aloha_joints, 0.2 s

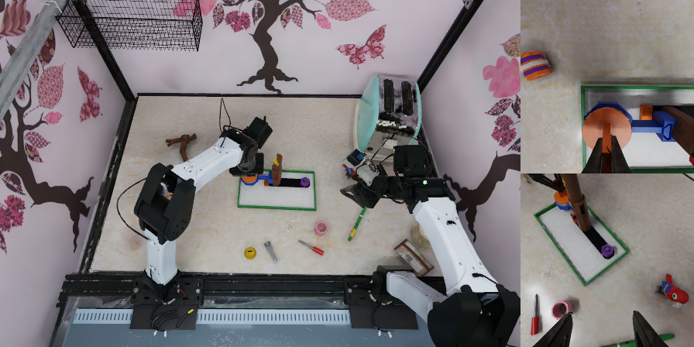R joints 2 62 50 -48 -30 -40, 258 -213 178, 43 51 -75, 76 -65 0, 56. L joints -34 113 87 -51 -6 -31, 359 76 80, 27 -3 -96, -4 -100 2, 7. Camera -120 42 918, 49 0 -87, 0 -100 0
[-0.596, 1.975, 1.522, -0.885, -0.110, -0.546, 0.07, 0.030, 1.091, 0.877, -0.837, -0.530, -0.701, 0.60]

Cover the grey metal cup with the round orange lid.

[-0.596, 1.975, 1.522, -0.885, -0.110, -0.546, 0.33, 0.023, 1.095, 0.905, -0.846, -0.510, -0.668, 0.61]
